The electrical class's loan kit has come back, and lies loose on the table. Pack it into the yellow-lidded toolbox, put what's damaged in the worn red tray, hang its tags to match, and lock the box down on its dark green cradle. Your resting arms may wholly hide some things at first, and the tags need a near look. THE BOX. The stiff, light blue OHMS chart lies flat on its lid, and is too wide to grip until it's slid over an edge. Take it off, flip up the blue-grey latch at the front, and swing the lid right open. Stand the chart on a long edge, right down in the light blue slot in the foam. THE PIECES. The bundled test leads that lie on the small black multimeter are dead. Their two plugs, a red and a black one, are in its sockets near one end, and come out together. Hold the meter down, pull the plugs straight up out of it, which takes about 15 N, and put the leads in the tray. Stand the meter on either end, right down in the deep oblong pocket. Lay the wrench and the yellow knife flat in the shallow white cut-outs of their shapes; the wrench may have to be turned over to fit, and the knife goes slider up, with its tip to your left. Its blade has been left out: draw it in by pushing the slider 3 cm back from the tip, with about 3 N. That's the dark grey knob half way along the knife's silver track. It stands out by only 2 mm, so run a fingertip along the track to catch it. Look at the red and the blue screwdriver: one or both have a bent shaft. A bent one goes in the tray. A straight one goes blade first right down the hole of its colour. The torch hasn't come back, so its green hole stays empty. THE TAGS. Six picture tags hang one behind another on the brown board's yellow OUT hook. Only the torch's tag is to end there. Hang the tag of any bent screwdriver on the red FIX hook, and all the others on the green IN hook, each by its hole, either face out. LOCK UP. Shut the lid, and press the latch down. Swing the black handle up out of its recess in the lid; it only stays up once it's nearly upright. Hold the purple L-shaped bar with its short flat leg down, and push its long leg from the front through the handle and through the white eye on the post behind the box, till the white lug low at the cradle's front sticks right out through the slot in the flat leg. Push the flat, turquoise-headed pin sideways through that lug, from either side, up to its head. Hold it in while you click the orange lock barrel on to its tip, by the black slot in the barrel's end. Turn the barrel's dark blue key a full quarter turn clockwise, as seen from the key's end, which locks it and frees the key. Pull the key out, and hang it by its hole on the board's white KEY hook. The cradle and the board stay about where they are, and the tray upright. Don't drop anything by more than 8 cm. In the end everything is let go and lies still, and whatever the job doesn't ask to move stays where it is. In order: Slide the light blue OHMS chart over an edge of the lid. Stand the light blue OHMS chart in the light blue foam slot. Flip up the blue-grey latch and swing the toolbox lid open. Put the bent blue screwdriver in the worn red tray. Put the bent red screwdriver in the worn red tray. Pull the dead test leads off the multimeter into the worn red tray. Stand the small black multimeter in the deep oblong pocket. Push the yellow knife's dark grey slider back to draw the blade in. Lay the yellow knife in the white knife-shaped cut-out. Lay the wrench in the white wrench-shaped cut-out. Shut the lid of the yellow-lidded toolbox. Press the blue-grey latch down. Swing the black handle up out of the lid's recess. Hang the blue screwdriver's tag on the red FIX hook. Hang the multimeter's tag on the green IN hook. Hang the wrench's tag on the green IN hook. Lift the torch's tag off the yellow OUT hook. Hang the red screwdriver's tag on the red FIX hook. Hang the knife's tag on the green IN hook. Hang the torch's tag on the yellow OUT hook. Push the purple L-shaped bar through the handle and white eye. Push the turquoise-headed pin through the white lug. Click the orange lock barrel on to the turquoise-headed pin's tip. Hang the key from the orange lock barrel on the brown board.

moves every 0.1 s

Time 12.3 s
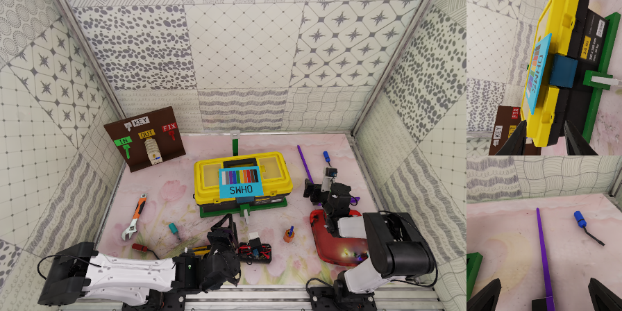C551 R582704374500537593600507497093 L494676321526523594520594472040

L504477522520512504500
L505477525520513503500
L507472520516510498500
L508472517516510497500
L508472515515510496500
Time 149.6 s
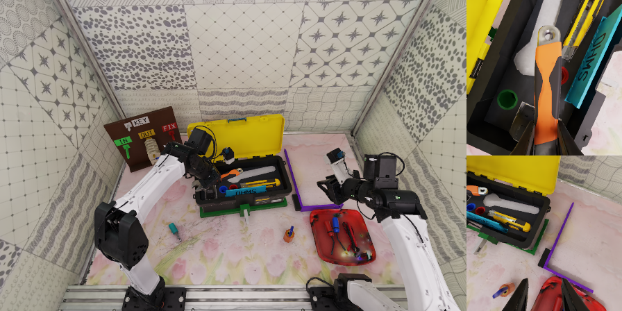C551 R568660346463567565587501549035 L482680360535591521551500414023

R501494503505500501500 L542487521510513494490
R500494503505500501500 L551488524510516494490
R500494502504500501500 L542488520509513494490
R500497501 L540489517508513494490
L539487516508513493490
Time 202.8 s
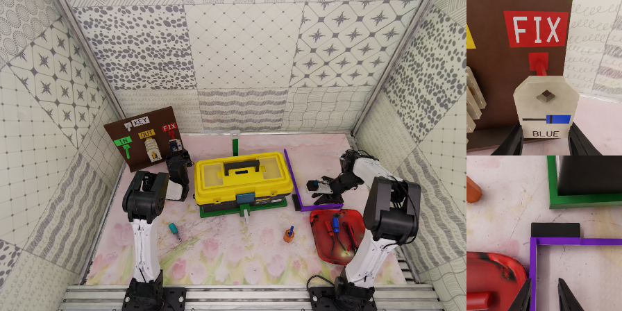C551 R577711354447584496492500600028 L433701416474512596597501526045

R497498492496500502500
R497499496
R498499499
hold
hold
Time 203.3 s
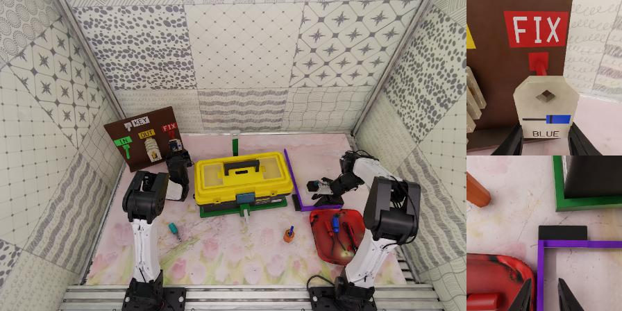C551 R576711352446584494492503600028 L433701416474512596597501526045

hold
hold
L499501502
L497501505
L496502508
L496502507
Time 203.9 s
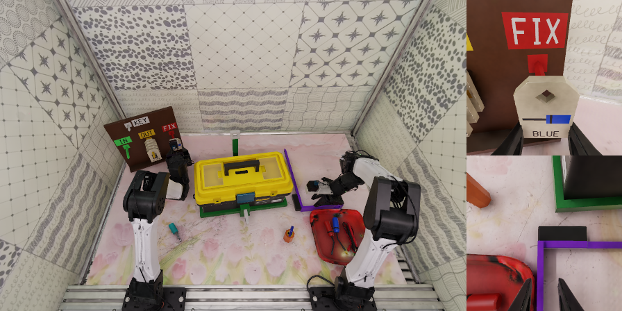C551 R576711352445583494492503600028 L433701418474511596597501526045

L496503504
L498502501
L498502501
L498502501
L498501501
hold
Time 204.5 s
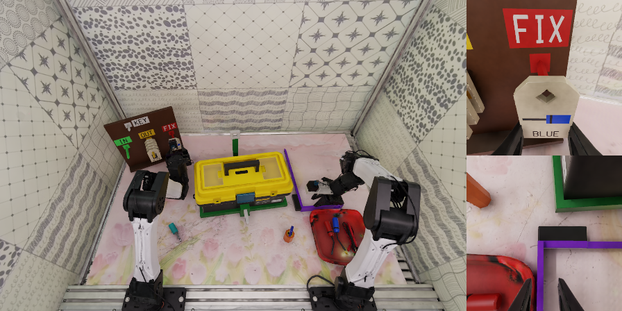C551 R576711352445583494492503600028 L432702418474512596596501526045

hold
hold
L500500503
L498500505
L498500505
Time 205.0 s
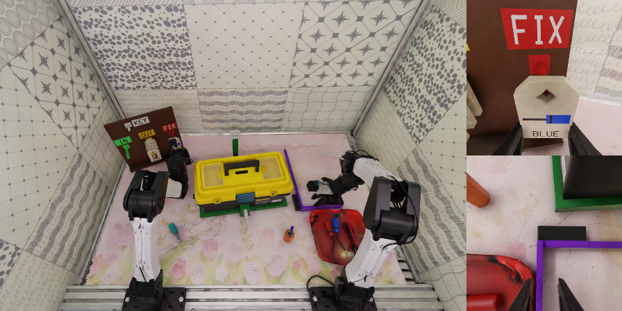C551 R576711353445583494492502600028 L432701420474512596597501526045

L498501502
hold
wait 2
L498500505
L496501510
L496500509
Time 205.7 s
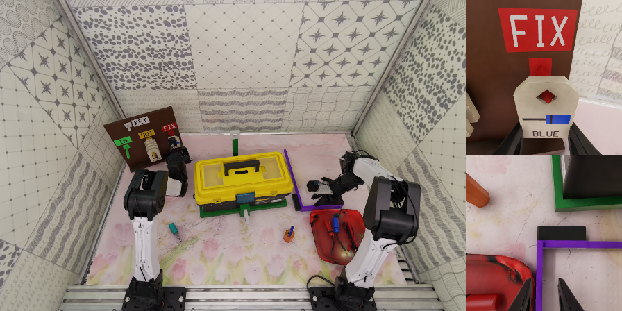C551 R576711353445583494492502600028 L431701422474511596597501526045

L495501508
L496502507
L496501509
L497501506
L497501506
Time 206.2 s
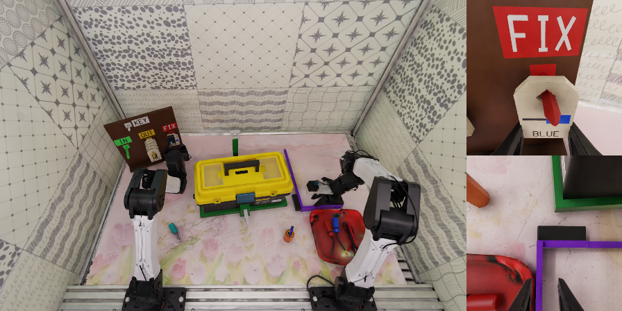C551 R576711353445583494492502600028 L429701425474511596597501526045

L497502506
L496501508
L497501507
L498501504
L499502502
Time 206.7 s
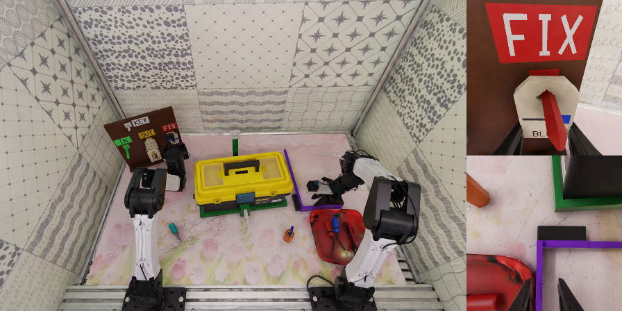C551 R576711353445583494492502600028 L428701427474511596597501526045

hold
hold
L499501500499500500514
L499501500499500500513
L499501500499500500512
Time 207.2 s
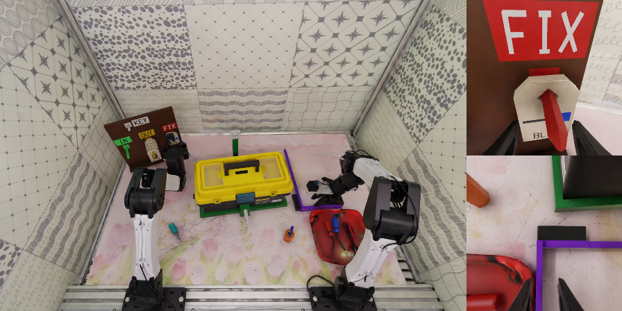C551 R576711353445583494492502600028 L428702427474512596597501526057

hold
hold
hold
L504497489
L507496478
L509496464500498500500
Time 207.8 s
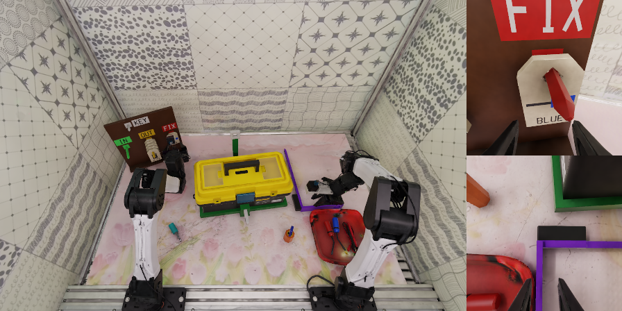C551 R576711353445583494492502600028 L428706424474517595597503526057

L507486456503495500500
L509473459507494499500
L501469459509492499500
L491472457509490499500
L488477464508490499500
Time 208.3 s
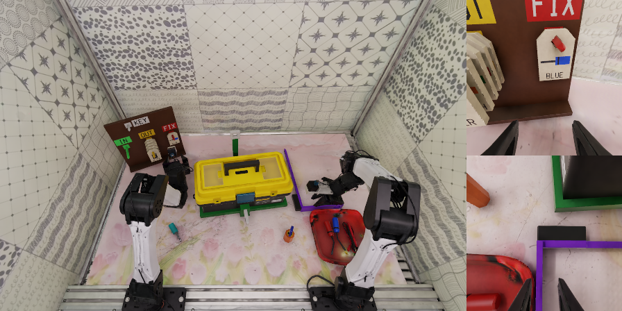C551 R576711353445583494492502600028 L430706407469518593595505530057

L480480472507492499500
L475480480507493498500
L473481482507495498500
L473481485506495498500
L482483488506497498500
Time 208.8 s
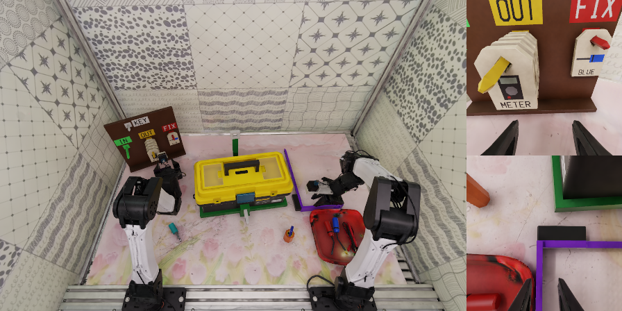C551 R576711353445583494492502600028 L420705401462517591592505538057

L489483490506499499500
L492485492506500499500
L492485492505500499500
L491485493505500499500
L492485492505500499500
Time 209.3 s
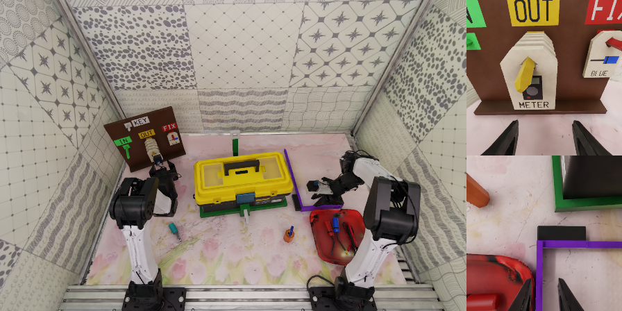C551 R576711353445583494492502600028 L416705399461516591592504539057

L492485492505500499500
L493485492505500499500
L496485494505500499500
L499485495505500499500
L501485496504500499500
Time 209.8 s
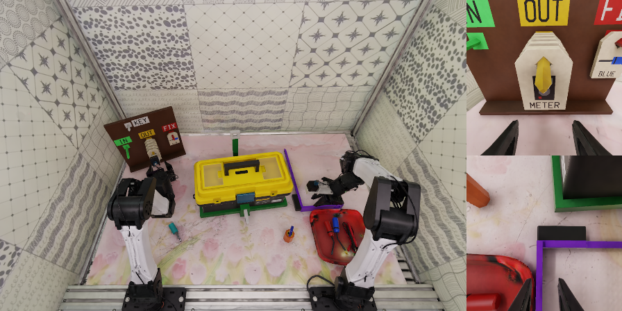C551 R576711353445583494492502600028 L414705398461516591592503539057

L501485496504500499500
L501485496504500499500
L501487496504500499500
L501489496503500499500
L501494497
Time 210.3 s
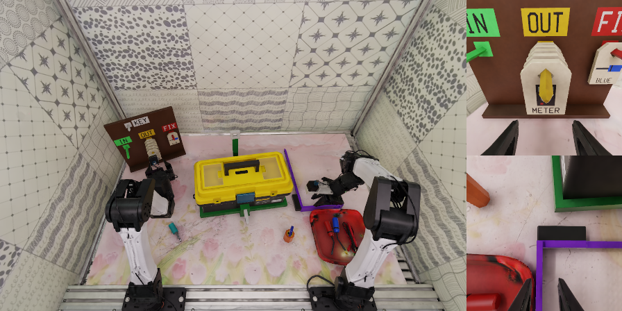C551 R576711353445583494492502600028 L414702397461513591592502539057

L501497499
hold
hold
hold
L497500505
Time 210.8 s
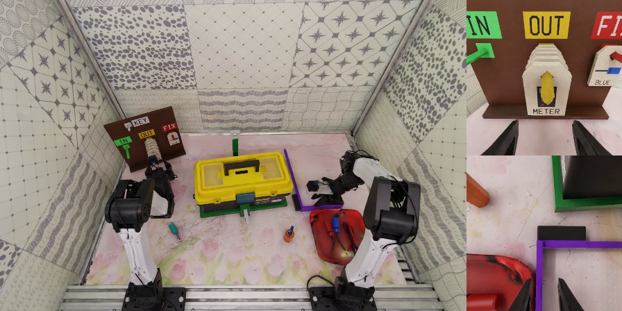C551 R576711353445583494492502600028 L414701397461513591592501540057

L496500509
L496499512
L495501513
L494506511
L494511511497500500500
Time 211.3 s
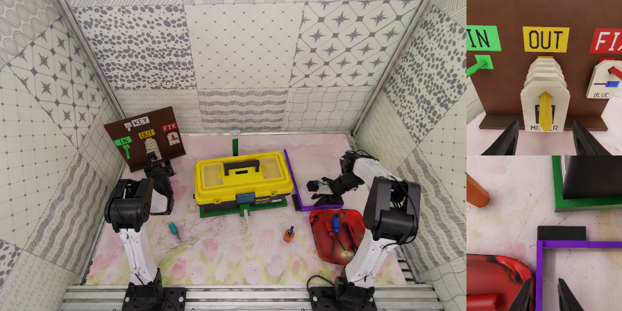C551 R576711353445583494492502600028 L413698400461509591592499540057

L495513511496500500500
L495515512496500500500
L496517509495501500500
L497518506495500500500
L497518504495500500500
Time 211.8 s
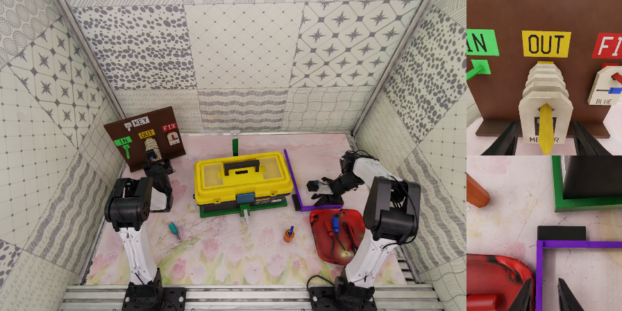C551 R576711353445583494492502600028 L412697402461508592592499539057

L498517504495500500500
L498516504495500500500
L498516504495500500500
L498514503496500500500
L499510501
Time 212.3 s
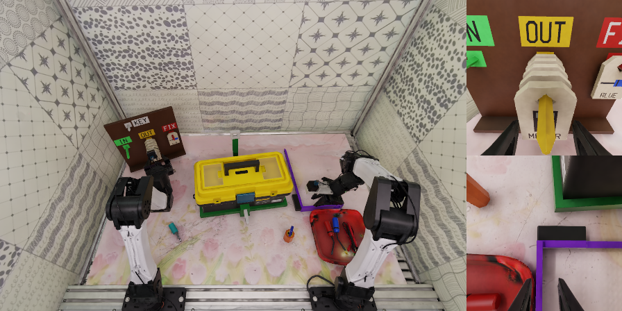C551 R576711353445583494492502600028 L412701403461512591592500539057

L499504500
hold
L500498501
L500498501
hold
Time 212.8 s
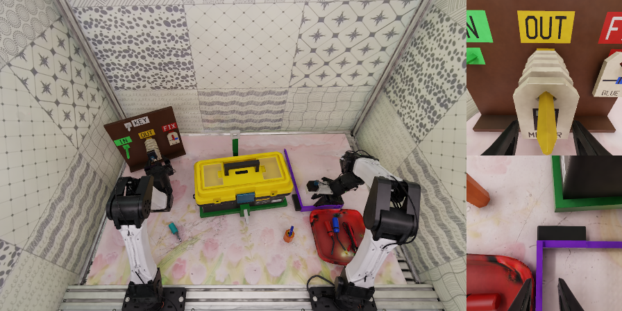C551 R576711353445583494492502600028 L412701403461512591592501539057

hold
L500500499500500500460
L500500499500500500460
L500500499500500501460
L500500500500500500460
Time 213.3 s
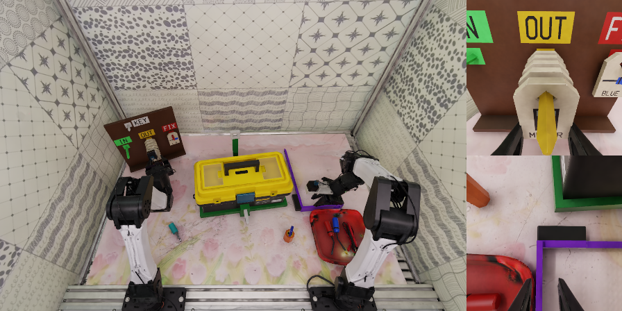C551 R576711353445583494492502600028 L412701403461512591592501539045

L500500500500500500460
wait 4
L505499489
L509499478
L515499465
L516500457
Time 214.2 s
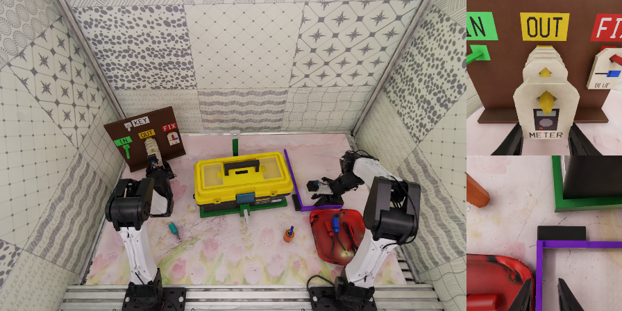C551 R576711353445583494492502600028 L414701397462512592593501538045

L511499467
L497499473
L483490478503498500490
L469484482505498500490
L459481488507499500490
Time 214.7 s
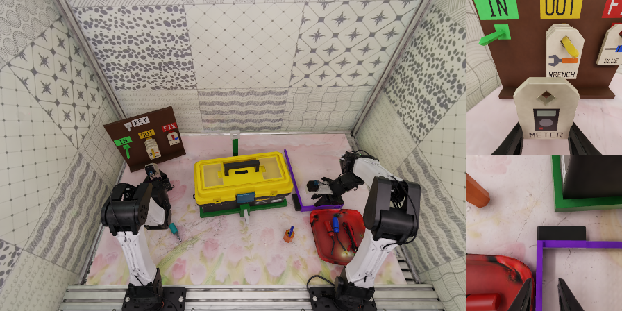C551 R576711353445583494492502600028 L410706387460517590591503541045

L458480495507501501490
L475482498506503501490
L481485501505504502490
L483485504504505502490
L482485506504504502490
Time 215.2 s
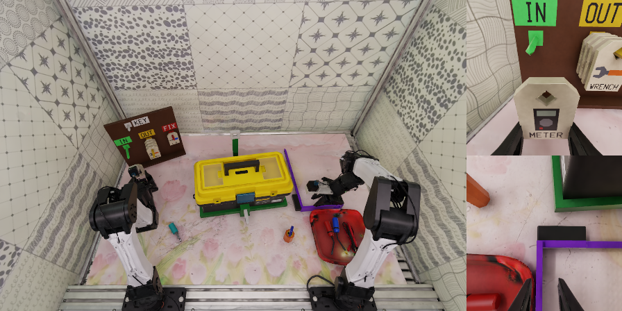C551 R576711353445583494492502600028 L396704385459515590591500541045

L480486506504503502490
L489490505502503502490
L496495508501503502490
L499497510500503502490
L498498512
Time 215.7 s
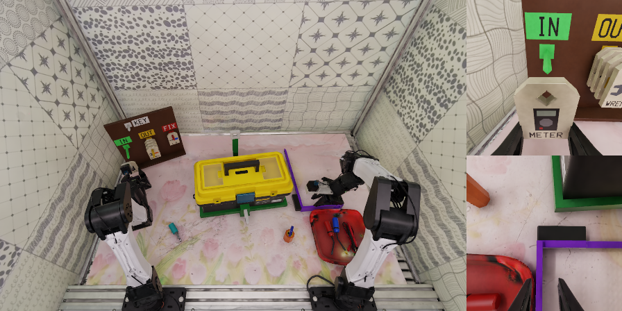C551 R576711353445583494492502600028 L391701388460511591592500540045

L497499511
L496500510
L497500509
L497500509
L498500506
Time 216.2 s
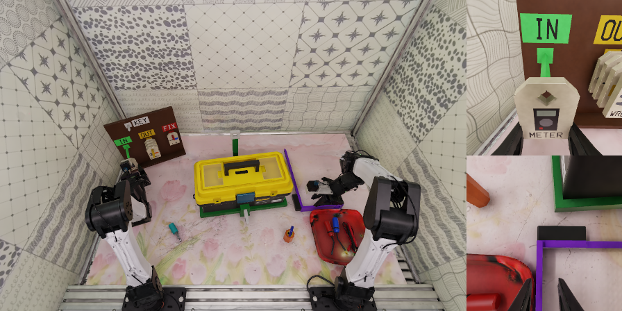C551 R576711353445583494492502600028 L390701391461511591592500539045

L499500503
L499500501
hold
hold
hold
L498499504
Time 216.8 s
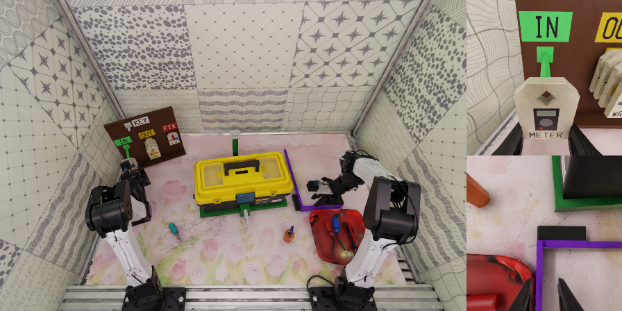C551 R576711353445583494492502600028 L390701392461512591592500539045

L496498506
L495499507
L497500504
L499502502
hold
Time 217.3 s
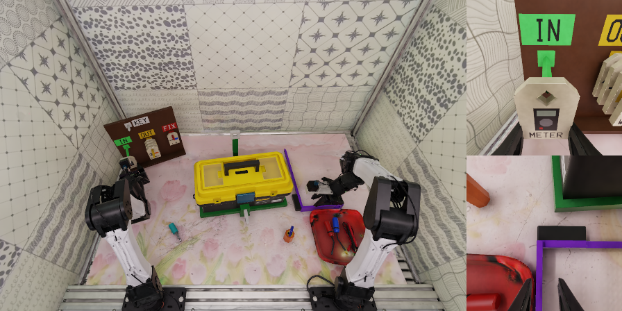C551 R576711353445583494492502600028 L388701393461511591592501539045

hold
L499500503
L498500506
L498500505
L499500503
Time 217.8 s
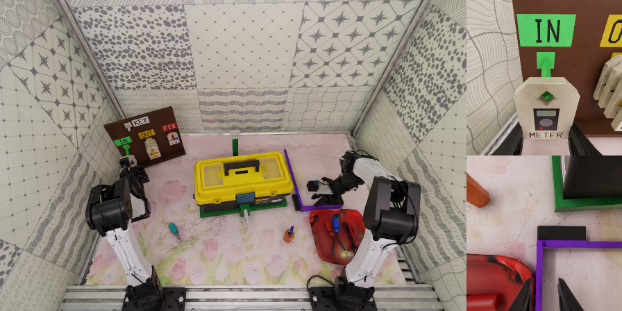C551 R576711353445583494492502600028 L388701395461511592592501539045

hold
hold
hold
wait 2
L497499506
L494499512
